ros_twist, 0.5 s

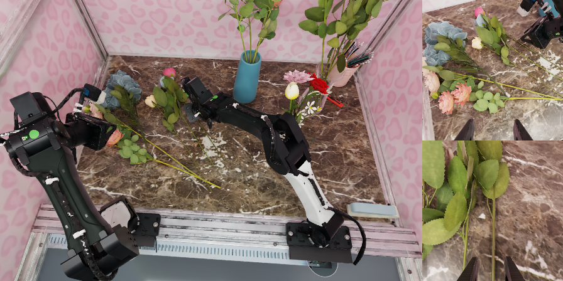R 422 130 63, 50 34 -79, 57 -82 1, 27. L 208 333 281, 65 -24 -72, -34 -94 0, 40. Camera -122 28 871, 46 3 -89, 6 -100 0

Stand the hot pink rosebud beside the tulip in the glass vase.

right_twist: {linear: {x: 0.002, y: 0.000, z: -0.004}, angular: {x: 0.00, y: 0.00, z: 0.00}}
right_gripper: {position: 0.026}
left_twist: {linear: {x: 0.000, y: 0.000, z: 0.000}, angular: {x: 0.00, y: 0.00, z: 0.00}}
left_gripper: {position: 0.040}
